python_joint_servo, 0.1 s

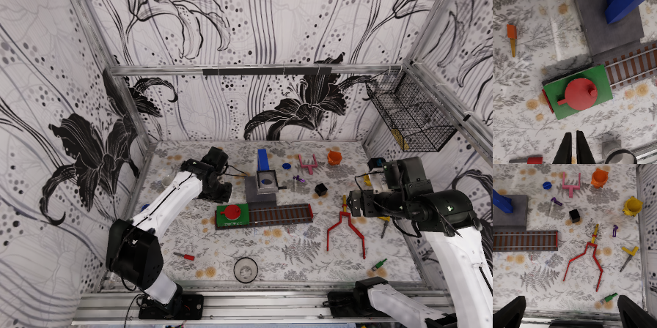R joints 12 59 85 -83 4 7, 209 -278 318, 55 2 -83, 5 -100 0, 91. L joints -24 92 80 -62 6 -12, 312 145 175, 23 -18 -95, -26 -96 12, 6. Camera -129 58 897, 64 0 -77, -1 -100 -1
right.servo_j([0.206, 1.031, 1.482, -1.448, 0.077, 0.116])
right.gripper.move(0.091)
left.servo_j([-0.412, 1.600, 1.398, -1.080, 0.108, -0.216])
left.gripper.move(0.006)

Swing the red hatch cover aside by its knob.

right.servo_j([0.206, 1.031, 1.482, -1.447, 0.077, 0.116])
left.servo_j([-0.453, 1.693, 1.412, -1.006, 0.093, -0.285])
left.gripper.move(0.005)
